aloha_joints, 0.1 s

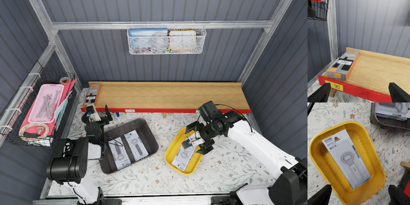R joints 26 80 67 -62 -18 -92, 239 -128 165, 8 40 -91, 86 44 27, 88. L joints 2 98 27 72 -8 -4, 435 346 172, 98 19 0, 19 -98 10, 93. Camera -107 54 902, 62 -1 -78, -2 -100 -1
[0.041, 1.718, 0.468, 1.257, -0.144, -0.072, 1.00, 0.456, 1.398, 1.170, -1.073, -0.316, -1.599, 0.95]

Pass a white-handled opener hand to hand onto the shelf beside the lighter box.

[0.041, 1.718, 0.468, 1.257, -0.144, -0.072, 1.00, 0.580, 1.506, 1.292, -1.251, -0.248, -1.701, 0.94]
